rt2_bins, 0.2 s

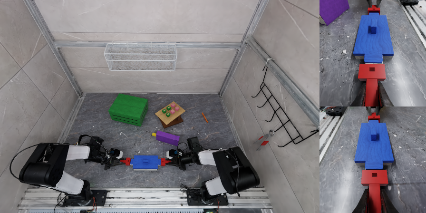R 171 -118 27, 1 86 -51, 100 -1 0, 16. L 176 143 24, 0 -86 -51, -100 1 -1, 16. Camera -138 -54 877, 65 -1 -76, -1 -100 1

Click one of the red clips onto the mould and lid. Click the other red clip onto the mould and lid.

0 128 132 128 128 126 128 255 128 125 128 128 128 128 255
